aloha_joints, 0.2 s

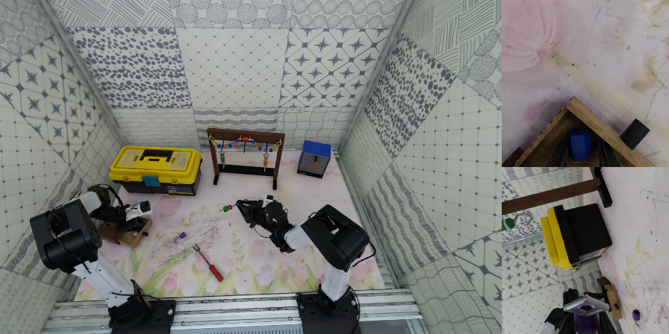R joints 35 104 30 62 -12 99, 340 -17 119, 65 73 -20, -29 1 -96, 16. L joints 29 108 67 -53 23 98, 306 399 36, 13 -39 -91, -93 -36 2, 26. Camera -97 -28 876, 64 -4 -77, -4 -100 2
[0.513, 1.880, 1.172, -0.919, 0.399, 1.715, 0.30, 0.606, 1.808, 0.524, 1.083, -0.207, 1.735, 0.19]

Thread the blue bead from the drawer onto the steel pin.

[0.510, 1.887, 1.172, -0.891, 0.405, 1.712, 0.29, 0.606, 1.808, 0.524, 1.083, -0.207, 1.735, 0.01]
